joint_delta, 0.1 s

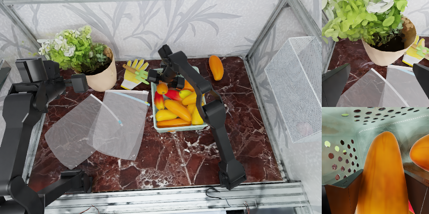R joints 25 143 129 -64 -13 34, 466 -45 41, 9 29 -95, -13 -94 -30, 48. L joints 1 70 74 -44 0 -1, 353 312 285, 76 2 -65, 3 -100 1, 86. Camera -40 -22 834, 43 -1 -90, -4 -100 0

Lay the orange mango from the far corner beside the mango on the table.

R500500499501500500493
